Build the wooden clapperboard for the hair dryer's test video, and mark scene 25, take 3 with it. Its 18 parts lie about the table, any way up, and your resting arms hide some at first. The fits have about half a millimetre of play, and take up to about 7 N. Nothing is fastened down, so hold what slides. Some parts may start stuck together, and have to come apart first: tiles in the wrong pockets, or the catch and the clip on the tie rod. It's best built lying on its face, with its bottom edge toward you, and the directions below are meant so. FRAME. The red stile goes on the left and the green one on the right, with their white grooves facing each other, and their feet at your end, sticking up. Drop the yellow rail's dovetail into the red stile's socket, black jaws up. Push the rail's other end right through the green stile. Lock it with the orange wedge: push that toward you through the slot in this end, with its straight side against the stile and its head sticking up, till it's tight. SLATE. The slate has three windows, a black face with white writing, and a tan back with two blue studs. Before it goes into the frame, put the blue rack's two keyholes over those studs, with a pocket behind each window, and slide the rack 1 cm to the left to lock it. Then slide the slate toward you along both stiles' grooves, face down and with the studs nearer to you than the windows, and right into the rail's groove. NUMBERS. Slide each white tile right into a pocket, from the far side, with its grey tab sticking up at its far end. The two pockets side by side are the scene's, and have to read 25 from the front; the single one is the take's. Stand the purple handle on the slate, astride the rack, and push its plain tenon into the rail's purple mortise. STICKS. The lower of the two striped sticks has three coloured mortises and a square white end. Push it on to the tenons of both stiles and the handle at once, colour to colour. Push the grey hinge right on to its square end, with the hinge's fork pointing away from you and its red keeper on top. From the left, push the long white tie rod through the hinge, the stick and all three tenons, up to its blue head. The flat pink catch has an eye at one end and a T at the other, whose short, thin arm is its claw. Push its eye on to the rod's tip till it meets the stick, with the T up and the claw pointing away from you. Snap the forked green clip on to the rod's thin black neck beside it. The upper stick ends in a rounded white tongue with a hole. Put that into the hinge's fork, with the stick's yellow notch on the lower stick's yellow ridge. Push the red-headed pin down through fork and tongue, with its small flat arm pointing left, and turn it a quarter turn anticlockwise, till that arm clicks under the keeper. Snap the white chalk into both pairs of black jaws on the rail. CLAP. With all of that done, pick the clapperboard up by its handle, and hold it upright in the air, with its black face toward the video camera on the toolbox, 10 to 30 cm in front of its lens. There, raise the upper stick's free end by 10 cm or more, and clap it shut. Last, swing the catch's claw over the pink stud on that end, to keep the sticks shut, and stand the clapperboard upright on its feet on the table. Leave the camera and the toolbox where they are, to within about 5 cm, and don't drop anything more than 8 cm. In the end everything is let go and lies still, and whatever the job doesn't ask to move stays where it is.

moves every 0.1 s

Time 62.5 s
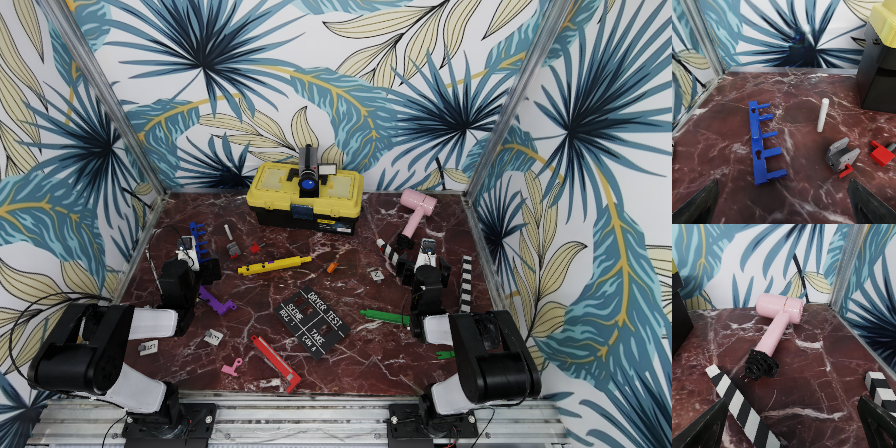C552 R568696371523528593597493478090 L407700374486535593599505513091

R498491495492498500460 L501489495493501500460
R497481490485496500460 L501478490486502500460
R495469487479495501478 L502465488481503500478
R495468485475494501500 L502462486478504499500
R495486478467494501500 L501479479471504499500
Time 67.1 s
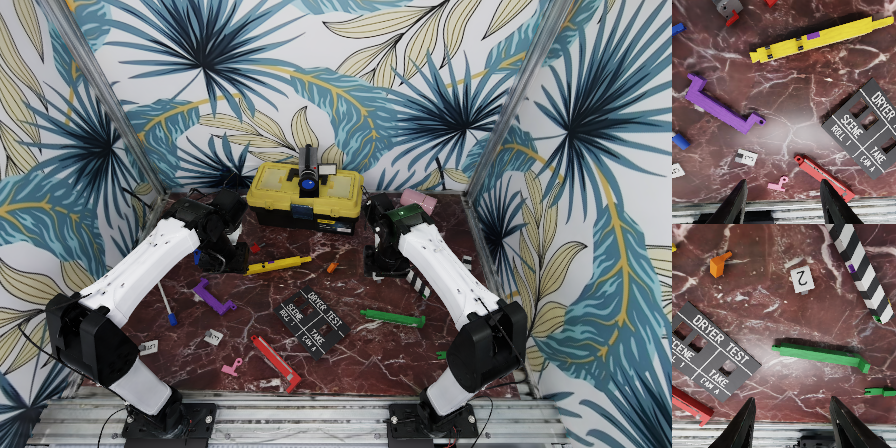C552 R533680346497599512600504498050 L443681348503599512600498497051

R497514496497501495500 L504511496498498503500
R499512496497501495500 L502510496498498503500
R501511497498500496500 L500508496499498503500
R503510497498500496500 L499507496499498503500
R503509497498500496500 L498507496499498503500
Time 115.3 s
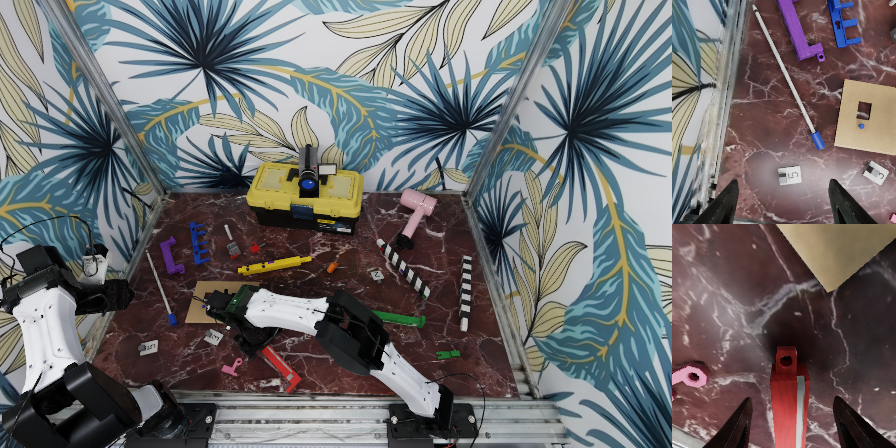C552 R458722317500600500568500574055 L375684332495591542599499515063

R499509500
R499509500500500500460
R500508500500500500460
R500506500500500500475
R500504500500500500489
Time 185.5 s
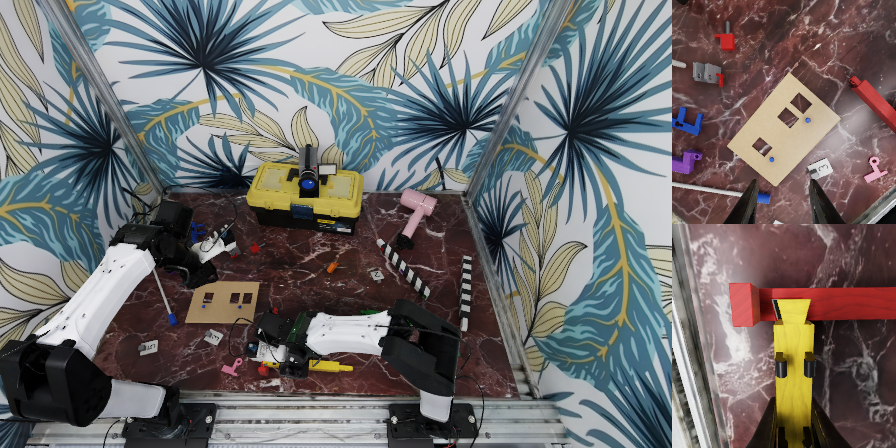C552 R478720304480598503507498600020 L428683348520595525565506424036

R507504500498500498490
R507504499498500498490
R507504497498500498490
R507504496498500498490
R507504495498500498490
R506504496498500497490
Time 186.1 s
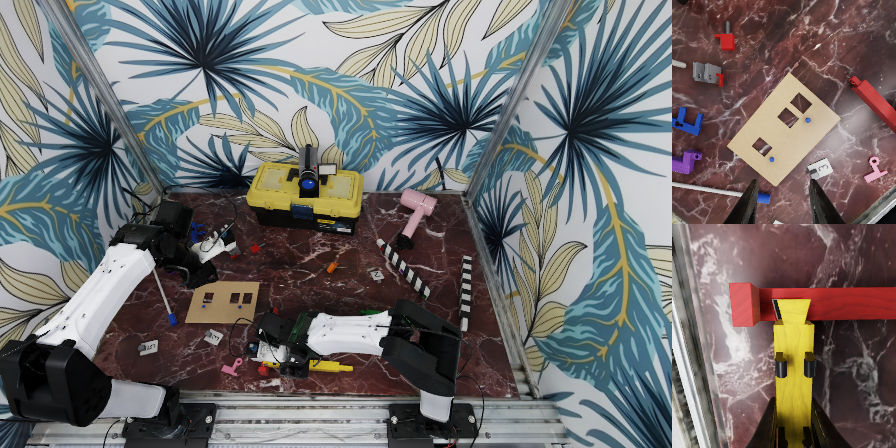C552 R478721304480598504507498600020 L428683348520595525565506424036

R505504497497500497490
R504504498497500497490
R503504499498500497490
R501504500498500497490
R500504501497500497490
R499504502498500497490
R498504503
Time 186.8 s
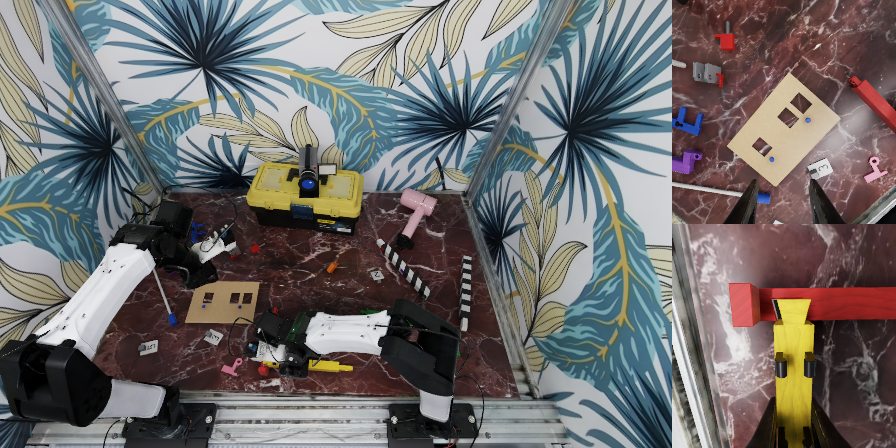C552 R478720304481598503507498600020 L428683348520595525565506424036

R498504502
R498505501
R498505499
R498505498
R498505497
R498505495
R499505497
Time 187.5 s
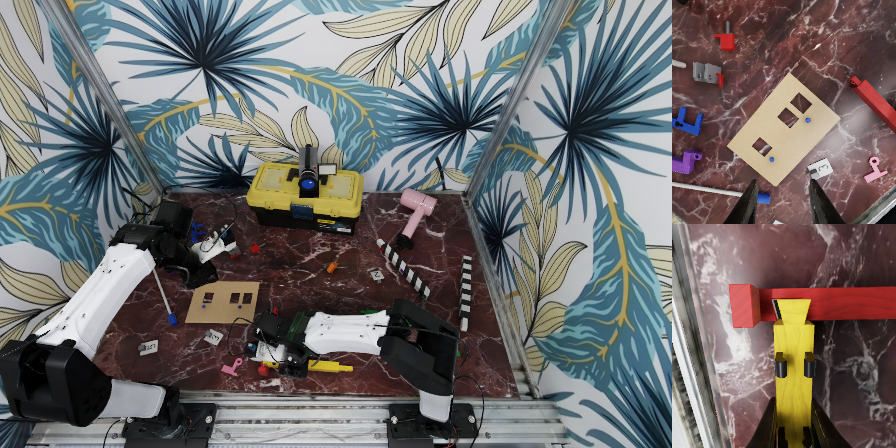C552 R478720304482598503507498600020 L428683348520595525565506424036

R500505498
R501505499
R501505500
R502505501
R503505502
R503506502
R503508501
R503509501
R503511501
R503512501
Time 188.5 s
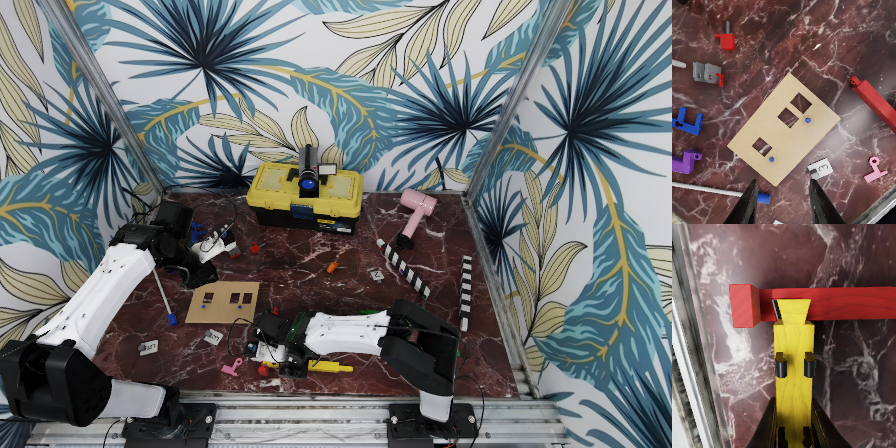C552 R478720304481598503507498600020 L428683348520595525565506424036

R503513501
R503513501
R503513501
R503513501
R503513501
R503513501
R503513501
R503513501
R503513501
R503513501
R503513501
R503512501
R503512501
R503513501
R502509500
R502506499
R501502498
R501499497498501498490
R501499497
R501499497
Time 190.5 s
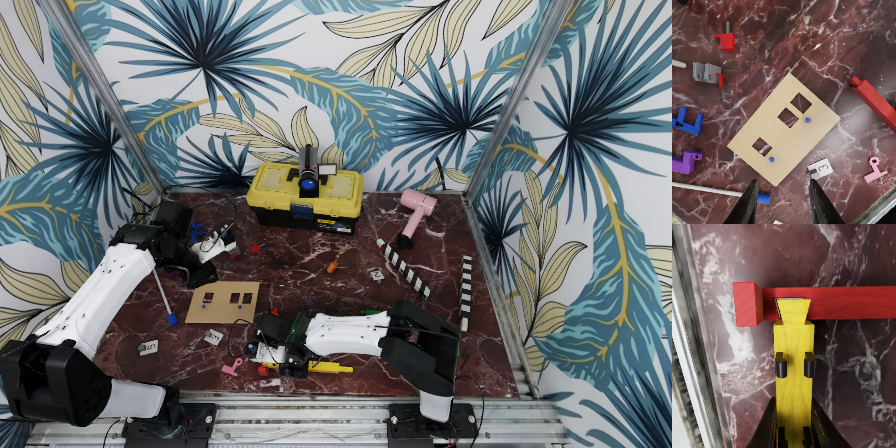C552 R478721303482598503507499600020 L428683348520595525565506424036

hold
R498497503
R498497503
R498497503
R498498503
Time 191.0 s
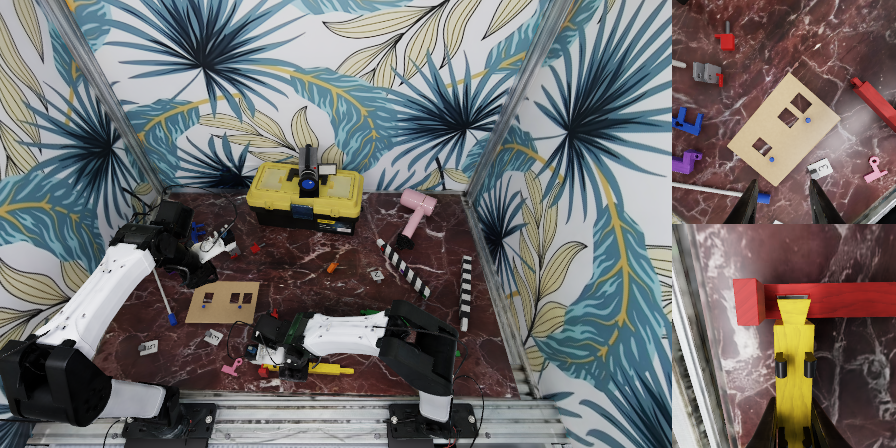C552 R479721303483599501507500600020 L428683348520595525565506424036

R498498503
R498498504
R498498504
R498498504
R498498504
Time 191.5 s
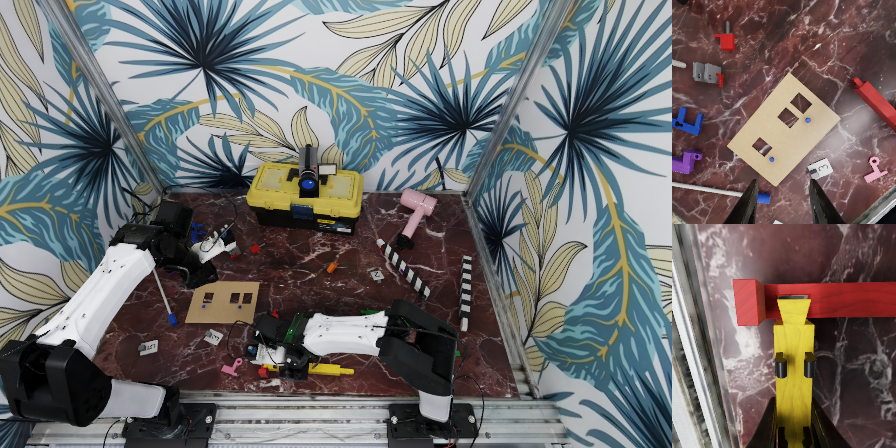C552 R479721302484599500507501600020 L428683348520595525565506424036

R498498503
R497498503
R497497503
R497497503
R497497502
R497498502
R497498503
R497498503
R497498502
R497498502
R497498502
R497498502
R497498502
R497498502
R498498501
R498498501
R498498501
R498498501
R498498501
hold
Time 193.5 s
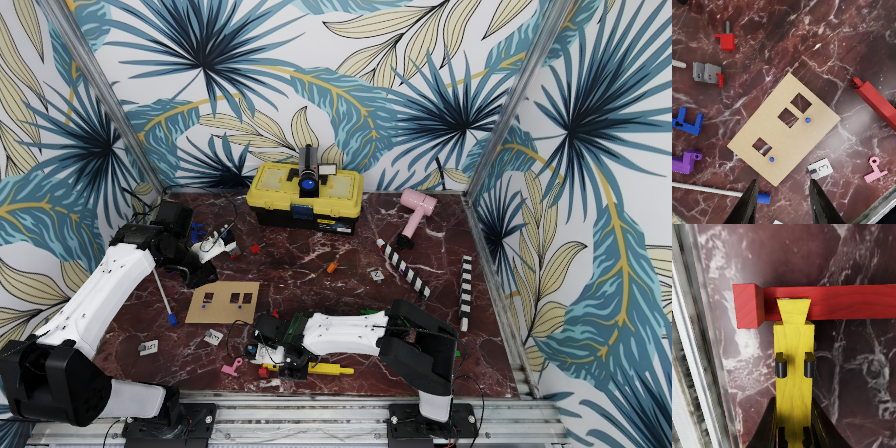C552 R478720303484599501507500600020 L428683348520595525565506424036

hold
hold
hold
R500499499
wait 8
R501498499
R501498499
R501498499
R501498499
R501498499
R501498499
hold
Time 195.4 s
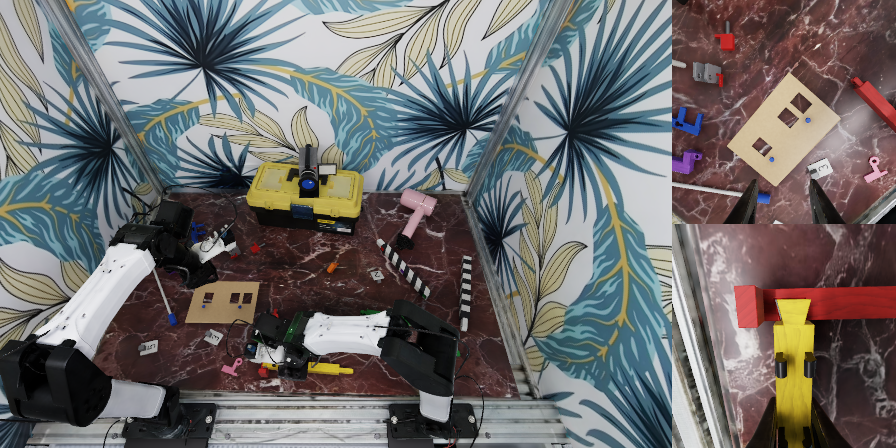C552 R478720303483598501508500600020 L428683348520595525565506424036

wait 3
R501503500
R500505499
R501507499
R502509499
R502511499
R502513498
R503512498
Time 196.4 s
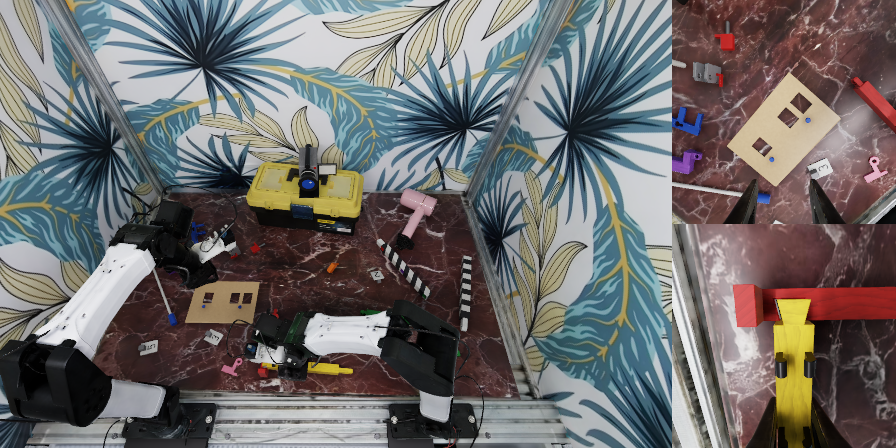C552 R478720303482598502508500600020 L428683348520595525565506424036

R503511498
R503510498
R503510498
R503510498
R503510498
R503509498
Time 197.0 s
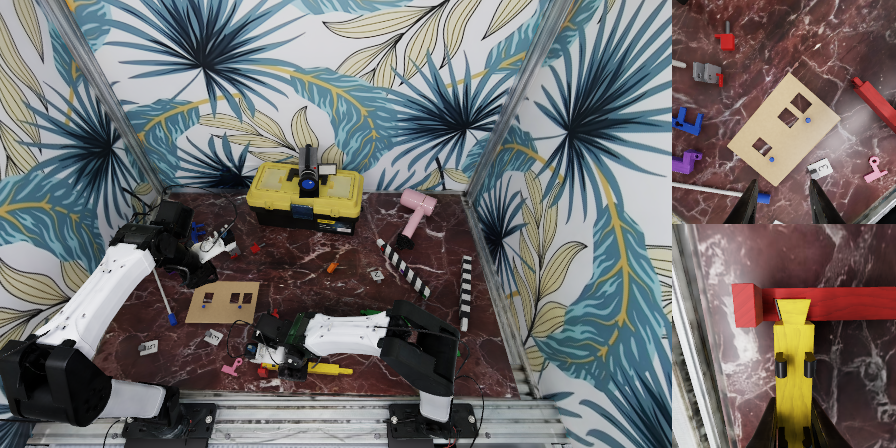C552 R478720303481598502508500600020 L428683348520595525565506424036

R503509498
R503509498
R503509498
R503508498
R504508498
R504508498
R504508498
R504508498
R504508498
R503507498
R502506498
R502505499
R501504499
R501504498
R501504496
R501504495
R501504494
R502503497
R503499499
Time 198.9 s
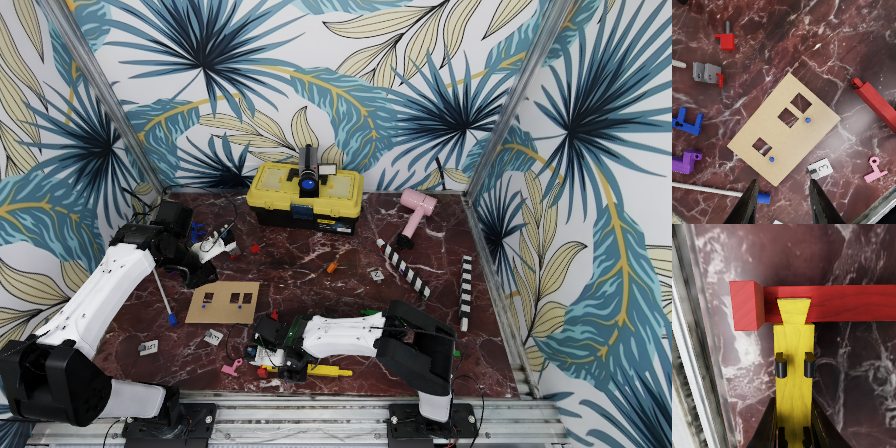C552 R478722302482598502508500600020 L428683348520595525565506424036

R503498501
R504498502
R503498501
R503498500
R503498499
R503497497
R502497499
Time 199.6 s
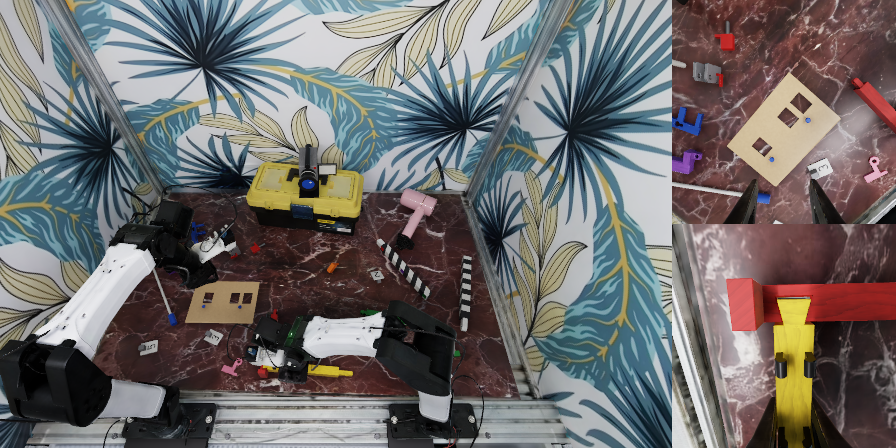C552 R478722302482598502508500600020 L428683348520595525565506424036

R500496500
R499496501
R498496501
R497496502
R496496503
R496495502
R496494501
R495492500
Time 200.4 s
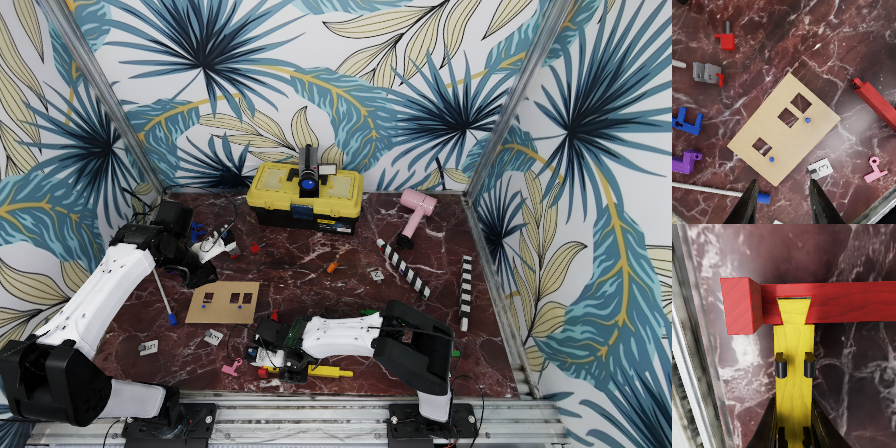C552 R478723302483599501508500600020 L428683348520595525565506424036

R495492499
R496492500
R497492500
R498493501
R498493502
R498494502
R498495502
R498496502
R498497502
R499497502
R500497501
R500497502
R500497502
R500497501
R500497501
R499497501
R499497501
R498497501
R498497501
R498497501
R498497500
R498497500
R498498500
R499498501
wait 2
R499501500
R500503499
R500504499
R502506499
R503507499
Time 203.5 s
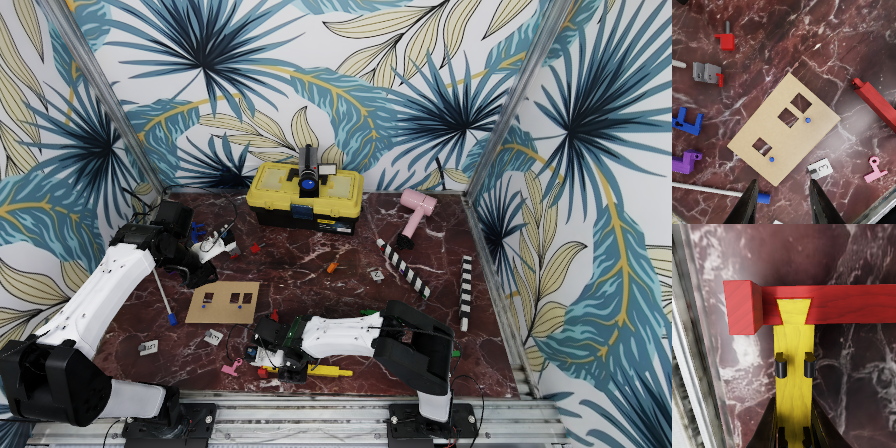C552 R478723302483599502507500600020 L428683348520595525565506424036

R503507499
R503507498
R504507498
R505507498
R505507499
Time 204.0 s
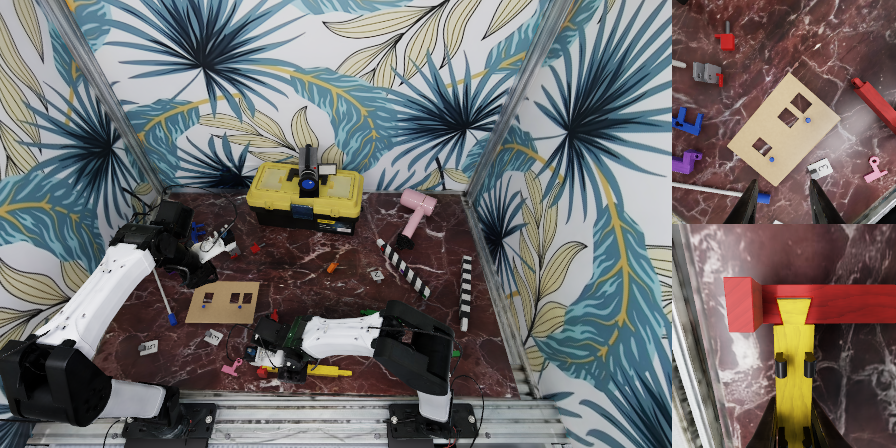C552 R478723302482598502507500600020 L428683348520595525565506424036

R504506499
R503504499
R503504498
R503504498
R503504499
R503504499
R503503499
R503503498
R503503498
R503503499
R503503499
R505503507
R506503514500499499490
R508503521500498499490
R509502527501497498490
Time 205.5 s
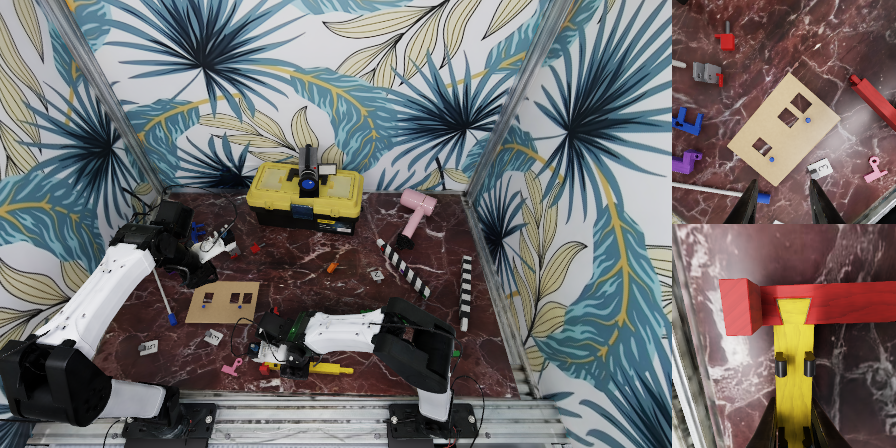C552 R479724305481598499508502600020 L428683348520595525565506424036

R508502529502496498490
R507501530503496498490
R504501523503496498490
R503501521503497498490
R503501520503497498490
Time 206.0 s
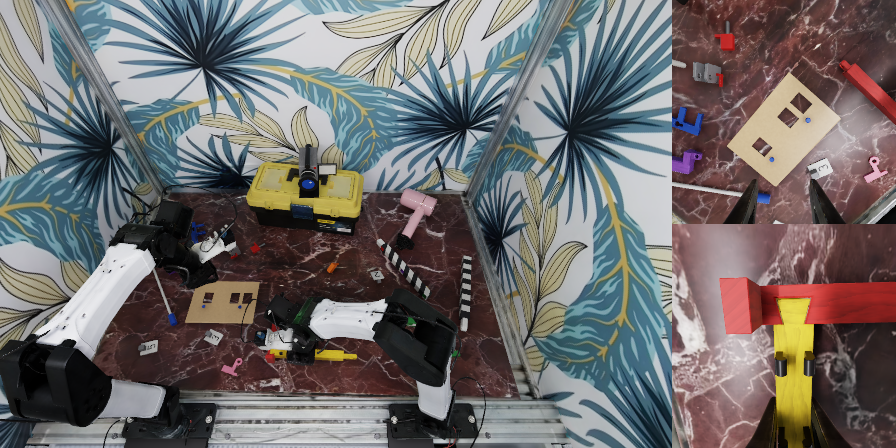C552 R481724312481598498504502600020 L428683348520595525565506424036

R503501522503497498490
R502501519502498498490
R501501517502498498490
R501501515503498498490
R501500517503499498490
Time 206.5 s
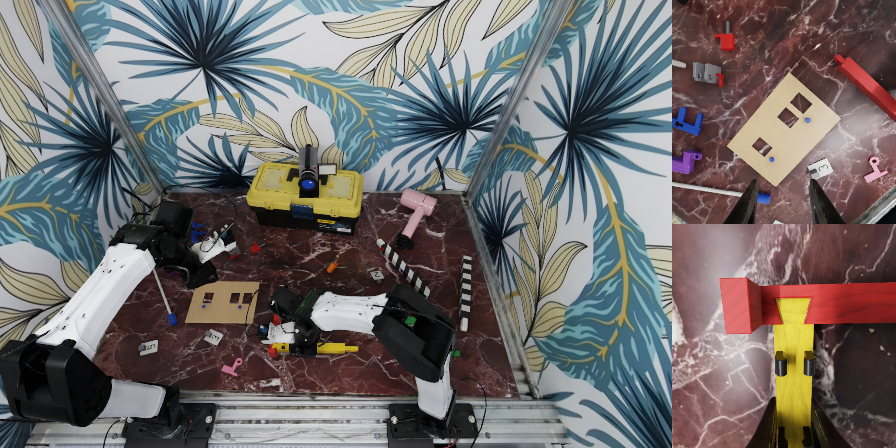C552 R482724316481598498502503600020 L428683348520595525565506424036

R501501518503499498490
R501500519503499498490
R501500516503499498490
R500500513503500498490
R500500511502500498490
